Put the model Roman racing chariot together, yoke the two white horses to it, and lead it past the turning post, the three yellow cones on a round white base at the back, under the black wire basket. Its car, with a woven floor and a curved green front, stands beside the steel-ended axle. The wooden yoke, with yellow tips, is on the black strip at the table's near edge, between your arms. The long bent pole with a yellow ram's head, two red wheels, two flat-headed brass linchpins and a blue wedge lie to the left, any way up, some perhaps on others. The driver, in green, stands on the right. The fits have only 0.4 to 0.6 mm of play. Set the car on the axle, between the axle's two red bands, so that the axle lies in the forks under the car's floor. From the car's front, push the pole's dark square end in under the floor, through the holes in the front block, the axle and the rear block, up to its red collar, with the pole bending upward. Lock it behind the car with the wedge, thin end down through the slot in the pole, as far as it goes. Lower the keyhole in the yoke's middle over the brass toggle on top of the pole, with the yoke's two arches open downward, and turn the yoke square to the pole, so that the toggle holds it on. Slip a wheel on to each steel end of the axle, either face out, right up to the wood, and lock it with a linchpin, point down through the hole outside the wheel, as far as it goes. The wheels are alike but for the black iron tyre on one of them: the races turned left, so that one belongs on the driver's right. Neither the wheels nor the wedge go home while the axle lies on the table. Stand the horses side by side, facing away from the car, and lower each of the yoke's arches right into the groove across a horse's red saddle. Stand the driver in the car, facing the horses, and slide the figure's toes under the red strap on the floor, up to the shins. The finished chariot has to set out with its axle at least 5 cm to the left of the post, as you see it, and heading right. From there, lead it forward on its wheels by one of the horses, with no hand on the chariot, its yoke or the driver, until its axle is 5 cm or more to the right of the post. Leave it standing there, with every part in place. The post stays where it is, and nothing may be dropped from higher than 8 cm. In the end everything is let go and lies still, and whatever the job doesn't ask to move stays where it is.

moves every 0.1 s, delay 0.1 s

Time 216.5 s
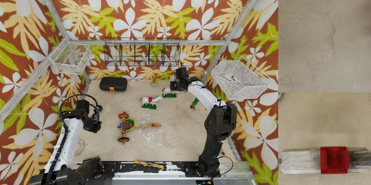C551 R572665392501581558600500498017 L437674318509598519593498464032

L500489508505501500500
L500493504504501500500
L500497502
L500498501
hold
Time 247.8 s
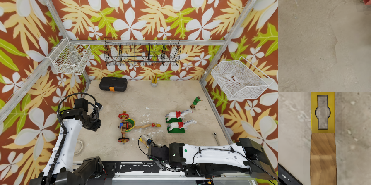C551 R529693280487598517575499566013 L437671320509597524593500463032

R492488533505548504490
R494488534506548504490
R494488535506548504490
R495488535508548505490
R496488535508548505490
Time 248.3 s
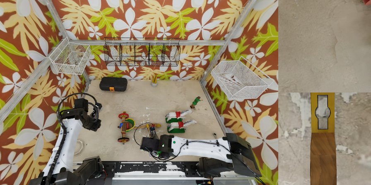C551 R524691292496597525599500516013 L437671320509597524593500463032

R497488534509547505490
R497487535510547505490
R497487535512547505490
R498487535513547505490
R499487534513545505490
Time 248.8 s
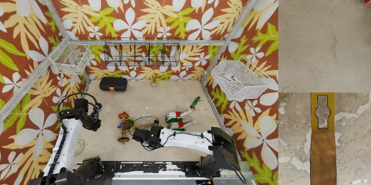C551 R520690305507594532592507461013 L437671320509597524593500463032

R499487534513543505490
R498491528512533504490
R496495523510525503490
R499501511506512500490
R499504504504504498490
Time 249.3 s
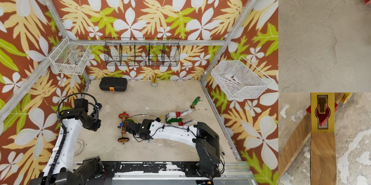C551 R515689315515592537567518428013 L437671320509597524593500463032

R502501502503500498490
R501498502504500498490
R503497503503500498490
R504497502503500498490
R504497502503501498490
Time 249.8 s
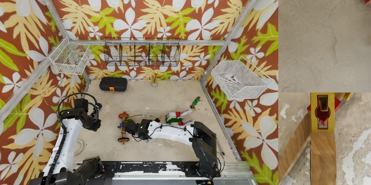C551 R515691316515591538566519427013 L437671320509597524593500463032

R504497502503500498490
R505497502503501498490
R504497501
R503498500
R503499498
R502499498
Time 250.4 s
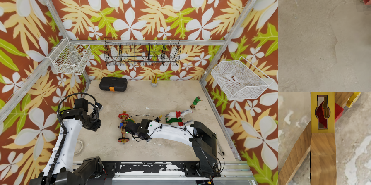C551 R515690317516590540566520427013 L437671320509597524593500463032

R502499498
R500499498
R500499498
R499499499
hold
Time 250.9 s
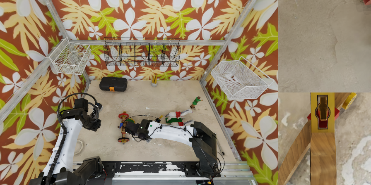C551 R516690317518590540566520427013 L437671320509597524593500463032

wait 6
R499501501
R499503502500501501490
R498504502
R498505501500501500490
R498505501
R498505501
R498505501
R498505501
R498505501
R498504501
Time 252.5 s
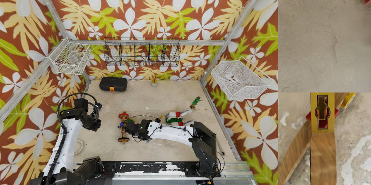C551 R516691317518590540565519427013 L437671320509597524593500463032

R498502501
R498500501
hold
hold
hold
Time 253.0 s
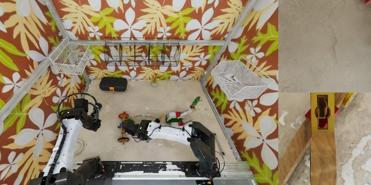C551 R516692317518590540565519427013 L437671320509597524593500463032

hold
R498502500
R497504500
R497505500
R497504500
R498502500
hold
R500500501
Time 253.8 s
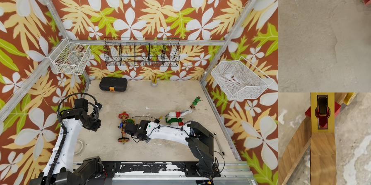C551 R515693317518590540565519427013 L437671320509597524593500463032

R502500503
R503500504
R505500505
R504499505
R504499506
R506499506
R508500505
R507500504
R507500503
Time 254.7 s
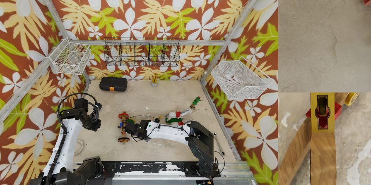C551 R515693318518589541565520427013 L437671320509597524593500463032

R506500502
R506500502
R506500501
R506499501
R505499500
R503499499
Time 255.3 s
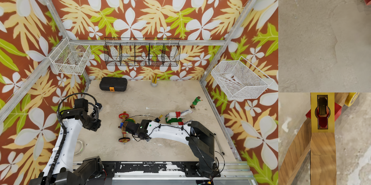C551 R516693319518589542565521427013 L437671320509597524593500463032

R501500498
R500500497
R500500497
R500500498
hold
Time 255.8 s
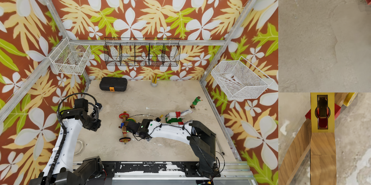C551 R517693319518590541565520427013 L437671320509597524593500463032

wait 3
R501499498
R502499498
R501499499
R501499499
R502499502
R503499504
R504499504
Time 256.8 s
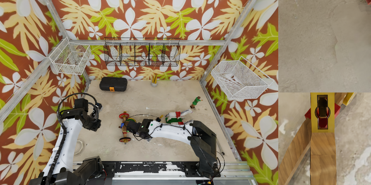C551 R517693319517590540565520427013 L437671320509597524593500463032

R505499504
R504499504
R503500504
R502500504
R502500503
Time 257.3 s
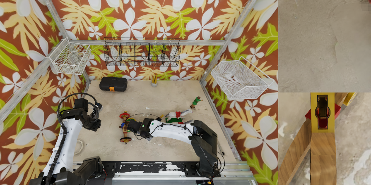C551 R518693319517590539565519427013 L437671320509597524593500463032

R502500503
R502500503
R502500503
R502500503
R502500503
R501500502
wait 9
R500498501
R501497501
R501497501
R501497501
R501497501
R501497501
R501497501
R501497500
R501497500
R500497500
R500497500
R500498500
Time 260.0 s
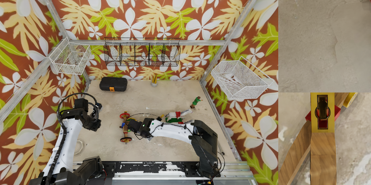C551 R519693320518590540565519427013 L437671320509597524593500463032

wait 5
R500500501
R501500503
R501499503
R502499503
hold
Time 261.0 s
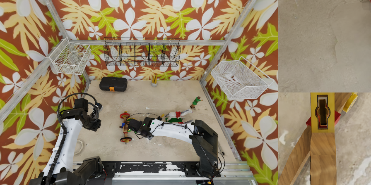C551 R519693321518590540565520426013 L437671320509597524593500463032

hold
hold
hold
hold
R499501498500498500490
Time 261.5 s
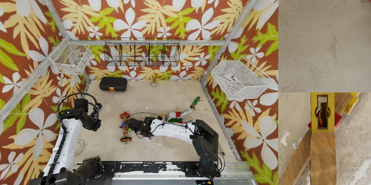C551 R520692321518590540565520427013 L437671320509597524593500463032

R498500495501496499490
R497500494501495499490
R496500494502495499490
R494502494502496500490
R493504495501497501490
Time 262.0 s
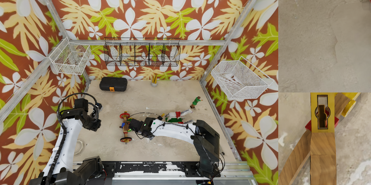C551 R520692320518590540568518429013 L437671320509597524593500463032

R493505497
R494505498
R495505497
R496504497
R496503497
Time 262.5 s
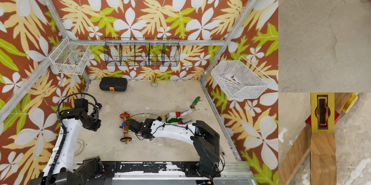C551 R520693320517589541568519429013 L437671320509597524593500463032

R495503497
R496503497
R496503497
R497503498
R498502499
hold
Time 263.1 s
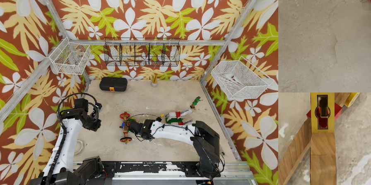C551 R519693319516589542569520430013 L437671320509597524593500463032

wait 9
R501502500
R502503499
R502502499
R502502499
hold
hold
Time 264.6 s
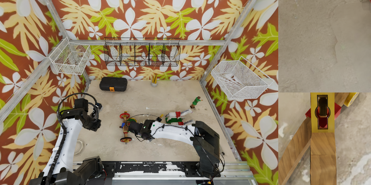C551 R519693319516589542569520430013 L437671320509597524593500463032

hold
R501501501
R502501503
R503500504
R504500504
R504500504
R505500504
R505499504
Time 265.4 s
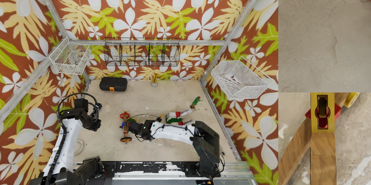C551 R519694319517589543570520431013 L437671320509597524593500463032

R505499504499501500490
R505499503
R505499503
R505499503
R504499503
R504499502
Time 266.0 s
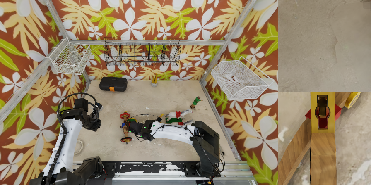C551 R520694320517588543570520431013 L437671320509597524593500463032

R502499500
R501499498
R500499498
R500499498
R499499498
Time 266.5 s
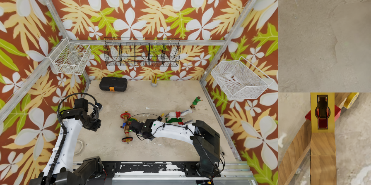C551 R521694321518589543569520431013 L437671320509597524593500463032

R499499498
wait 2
R501499499
R502498500
R502498500
R502498500
R502499501
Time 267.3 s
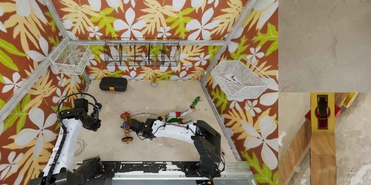C551 R521693320517589542569520430013 L437671320509597524593500463032

R502499501
R502499501
R501499501
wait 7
R502498502
R503498503
R502498503
R502498502
R501498501
R501498501
R500498501
R500498501
R500498502
R500498501
R499498502
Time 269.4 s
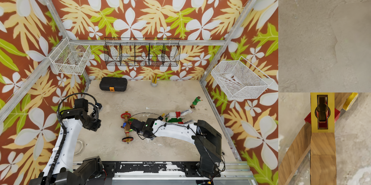C551 R522693321517590541569519430013 L437671320509597524593500463032

R499499501
hold
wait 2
R500499502
R500499503
R501499503
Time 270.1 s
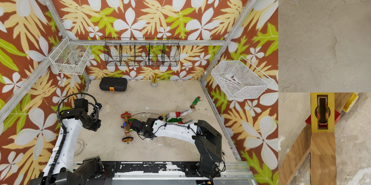C551 R522693321517589542569519430013 L437671320509597524593500463032

R501499503
R500499502
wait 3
R500502501
R500504501
R499504501
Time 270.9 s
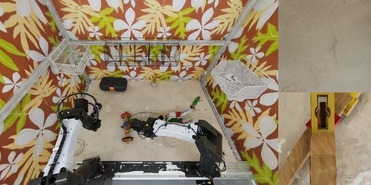C551 R523693321517589542569519430013 L437671320509597524593500463032

R499503502
R499502501
R499502501
R499502501
R499502501
R499502501
R499502500
R499502500
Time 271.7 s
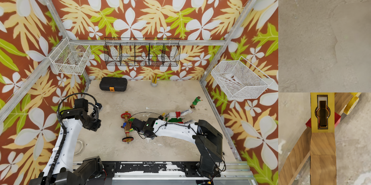C551 R522693322517589542569520430013 L437671320509597524593500463032

R499502500
R500502500
R500502500
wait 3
R499501499496497502490
R498500497492494505490
R498498496490494507490
R498495495489494509490
R497494493488495510490
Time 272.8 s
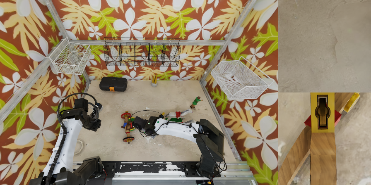C551 R523694323514591539571519432013 L437671320509597524593500463032

R497494492487495511490
R497495492487495511490
R497495492487495511490
R496495492487495511490
R496496491487495511490
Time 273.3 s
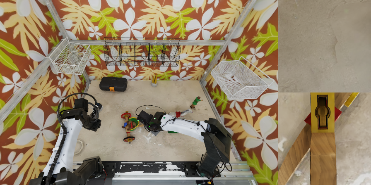C551 R524691323503596529571519432013 L437671320509597524593500463032

R496496490487495511490
R496497490487495511490
R496498491488496510490
R496499492489497509490
R496502492492498507490
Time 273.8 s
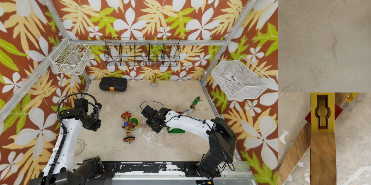C551 R524689323492598520571520432013 L437671320509597524593500463032

R496506492494499504490
R496507492495499503490
R497507492495499502490
R497506492495499502490
R497506492495499502490
R497506492495499502490
R497506492495499502490
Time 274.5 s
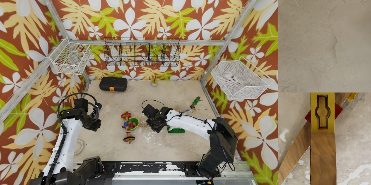C551 R524689323490598518571520432013 L437671320509597524593500463032

R497506492495499502490
R497504494496500502490
R498502497
R498502497
R498502497
R498502497
R498502497
R498502497
R498502497
R498502497
R498502497
R498502497
R500502498497498501490
R501503500497496502490
R500503500497496502490
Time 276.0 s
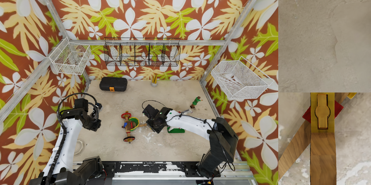C551 R524690322488598515571519432013 L437671320509597524593500463032

R500503499498497501490
R501503498502487501490
R501503497506477502490
R504503496508471503490
R504503496509469504490
